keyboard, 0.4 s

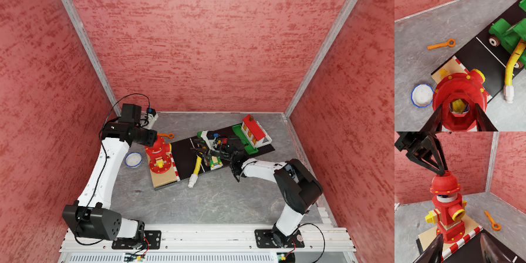R -5 672 462, -95 4 30, 30 1 95, 46. L -191 620 467, 20 82 54, 94 0 -35, 38. Camera 886, 1 78 63, 100 -1 0

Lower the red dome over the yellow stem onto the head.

L> f3 x38
